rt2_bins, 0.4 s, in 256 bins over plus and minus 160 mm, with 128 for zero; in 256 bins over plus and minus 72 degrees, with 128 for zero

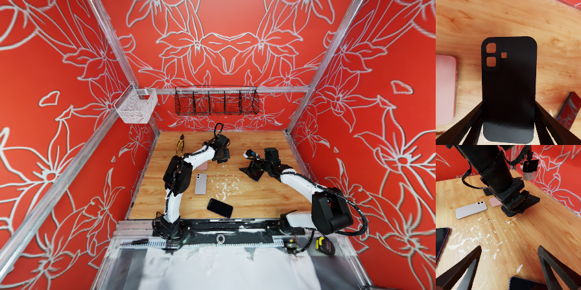R 319 -107 151, 45 75 -50, 87 -48 6, 93. L 421 25 89, 45 -19 -87, 4 -97 24, 74. Camera -142 51 867, 65 0 -76, -1 -100 -1

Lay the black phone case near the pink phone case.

0 132 100 117 110 171 69 0 128 129 113 133 130 126 81
